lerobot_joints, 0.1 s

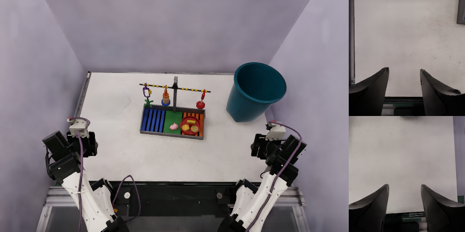R joints -39 40 51 -58 -26 -25, 181 -370 200, 76 -4 -65, -6 -100 0, 48. L joints 36 41 51 -58 28 26, 186 365 204, 76 0 -64, 0 -100 0, 47. Camera -116 20 987, 49 -2 -87, 0 -100 2
{"right_j1.pos": -38.7, "right_j2.pos": 39.6, "right_j3.pos": 51.0, "right_j4.pos": -58.3, "right_j5.pos": -26.3, "right_j6.pos": -24.9, "right_grip.pos": 57, "left_j1.pos": 35.7, "left_j2.pos": 40.6, "left_j3.pos": 51.3, "left_j4.pos": -57.5, "left_j5.pos": 27.6, "left_j6.pos": 25.8, "left_grip.pos": 56}

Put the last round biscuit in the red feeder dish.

{"right_j1.pos": -41.3, "right_j2.pos": 39.9, "right_j3.pos": 52.0, "right_j4.pos": -60.6, "right_j5.pos": -29.9, "right_j6.pos": -28.9, "right_grip.pos": 57, "left_j1.pos": 35.7, "left_j2.pos": 40.6, "left_j3.pos": 51.3, "left_j4.pos": -57.5, "left_j5.pos": 27.6, "left_j6.pos": 25.8, "left_grip.pos": 56}
